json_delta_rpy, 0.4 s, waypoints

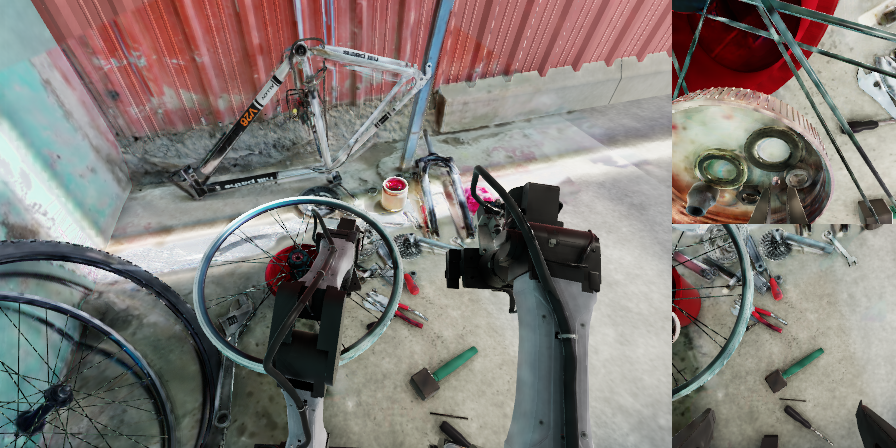R 279 -180 423, 48 0 -87, -3 -100 -1, 92. L 365 87 184, 9 10 -99, 30 -95 -7, 9. Camera -64 49 924, 68 4 -73, 3 -100 -3

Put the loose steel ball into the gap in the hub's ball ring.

{"right": {"position": {"x": 0.1, "y": 0.1, "z": 0.2}, "rotation": {"roll": 0.0, "pitch": -0.1, "yaw": 0.0}}, "left": {"position": {"x": 8.8, "y": 4.6, "z": 0.6}, "rotation": {"roll": 0.0, "pitch": -0.8, "yaw": 0.0}, "grip": 0.11}}
